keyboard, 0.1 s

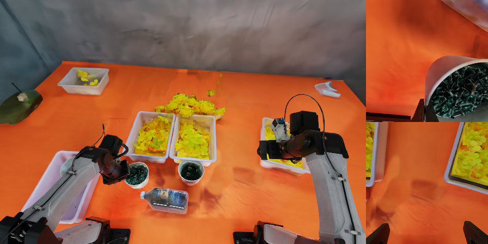R 358 557 344, 0 90 44, 100 0 -1, 92. L -237 711 301, 14 98 13, 92 -18 34, 5. Camera 834, 2 75 66, 100 -3 0

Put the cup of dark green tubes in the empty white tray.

L> a1 r9 s3 x2
